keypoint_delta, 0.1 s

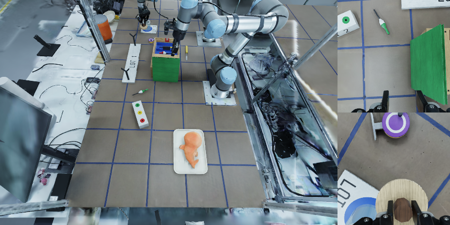R -234 897 1543, -1 100 0, -83 -1 -55, 25. L 48 643 806, -22 98 0, 4 1 100, 40. Camera 1014, 3 87 48, 100 -3 0

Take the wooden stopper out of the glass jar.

R498514488479499486521500514 L500500500500500496500500505
